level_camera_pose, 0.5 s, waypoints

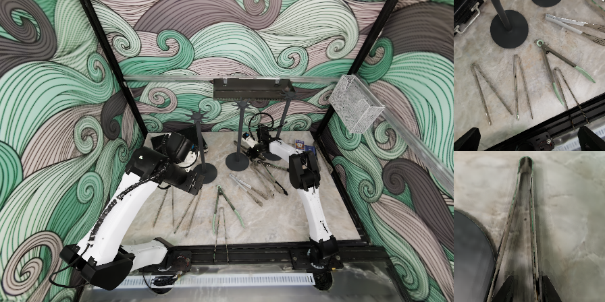R 150 849 722, -38 81 45, 69 -8 72, 27. L -130 567 344, 15 92 37, 92 0 -40, 94. Camera 865, 1 76 65, 100 -1 0
R538712431462581545569492572027 L468642336515592537592500460094

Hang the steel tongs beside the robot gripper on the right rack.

R538712431462580547570491571027
